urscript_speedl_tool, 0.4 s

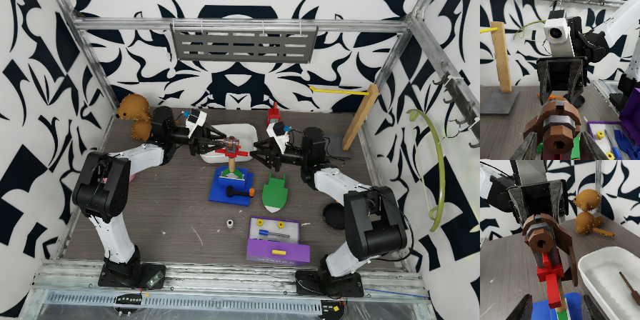R 50 690 514, -95 13 29, 31 14 94, 40. L -57 663 528, 99 0 -16, -16 -2 -99, 38. Camera 925, 0 82 57, 100 0 0

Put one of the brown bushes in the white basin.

speedl(in_tool([0.002, 0.009, 0.011, 0.09, 0.08, -0.04]), a=5) # right
rq_move(149) # right
speedl(in_tool([0.000, 0.000, 0.000, 0.00, 0.00, 0.00]), a=5) # left
rq_move(149) # left
